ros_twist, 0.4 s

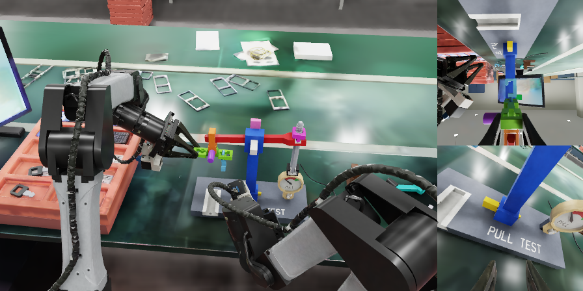R 288 -72 64, 88 -1 -47, 20 -90 40, 34. L 387 79 161, -1 -86 -51, 100 -1 0, 24. Camera -262 -45 730, 76 8 -64, 10 -99 0

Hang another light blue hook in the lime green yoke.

right_twist: {linear: {x: -0.028, y: -0.112, z: -0.023}, angular: {x: -0.15, y: 0.40, z: -0.25}}
right_gripper: {position: 0.034}
left_twist: {linear: {x: 0.000, y: 0.000, z: 0.000}, angular: {x: 0.00, y: 0.00, z: 0.00}}
left_gripper: {position: 0.000}
